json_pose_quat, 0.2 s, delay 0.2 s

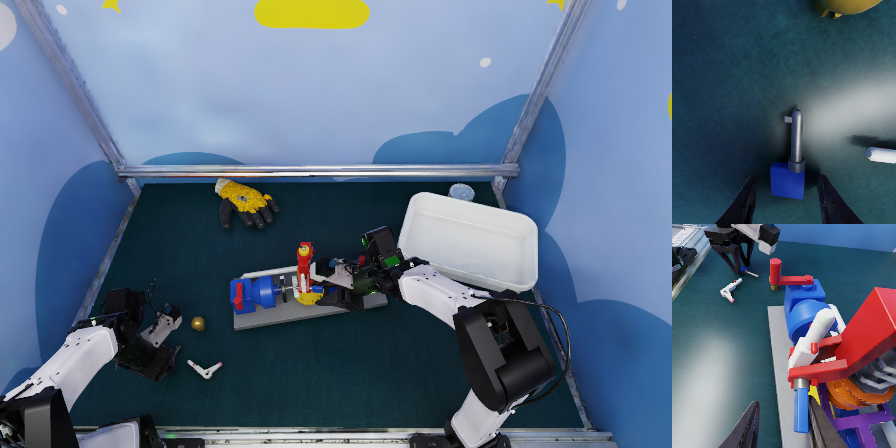R 298 -28 124, 3 85 -52, 100 2 8, 32. L 181 333 17, 13 -5 -99, -38 -92 0, 45. Camera -125 -58 883, 64 -1 -77, -1 -100 0
{"right": {"position": [0.298, -0.028, 0.124], "rotation": [0.324, -0.597, -0.635, -0.369], "gripper": 0.032}, "left": {"position": [0.181, 0.333, 0.017], "rotation": [0.014, 0.978, -0.195, 0.067], "gripper": 0.045}}

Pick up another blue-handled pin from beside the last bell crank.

{"left": {"gripper": 0.000}}
